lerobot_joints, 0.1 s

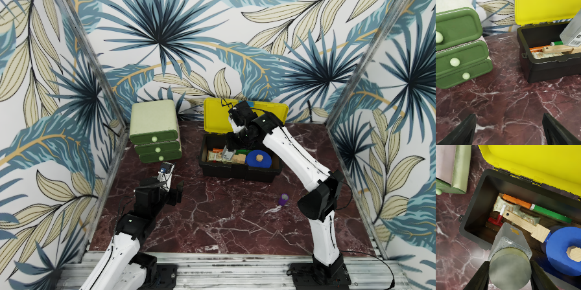R joints 37 122 131 -71 2 21, 415 -7 239, 39 26 -88, 29 -94 -15, 43. L joints -16 43 28 -13 -2 2, 284 226 188, 84 -23 -49, -28 -96 -4, 72. Camera -102 68 904, 61 -2 -79, -1 -100 1
{"right_j1.pos": 36.5, "right_j2.pos": 121.6, "right_j3.pos": 131.5, "right_j4.pos": -70.7, "right_j5.pos": 1.9, "right_j6.pos": 20.7, "right_grip.pos": 48, "left_j1.pos": -15.8, "left_j2.pos": 43.2, "left_j3.pos": 28.4, "left_j4.pos": -13.3, "left_j5.pos": -1.5, "left_j6.pos": 2.1, "left_grip.pos": 81}

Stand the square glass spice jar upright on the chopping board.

{"right_j1.pos": 37.0, "right_j2.pos": 128.2, "right_j3.pos": 133.7, "right_j4.pos": -74.2, "right_j5.pos": 3.5, "right_j6.pos": 17.4, "right_grip.pos": 0, "left_j1.pos": -15.8, "left_j2.pos": 43.2, "left_j3.pos": 28.4, "left_j4.pos": -13.3, "left_j5.pos": -1.5, "left_j6.pos": 2.1, "left_grip.pos": 81}
